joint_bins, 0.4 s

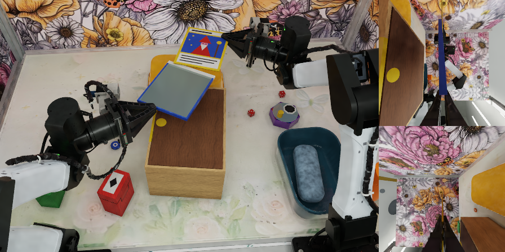R joints 8 118 72 48 -54 91, 508 -98 227, 48 88 1, 0 1 -100, 3. L joints -15 68 19 49 49 -89, 268 101 228, 43 -90 0, -1 0 100, 7. Camera -240 47 813, 61 -4 -79, -6 -100 0

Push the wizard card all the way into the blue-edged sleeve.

132 128 127 129 125 128 0 128 128 128 128 128 128 0
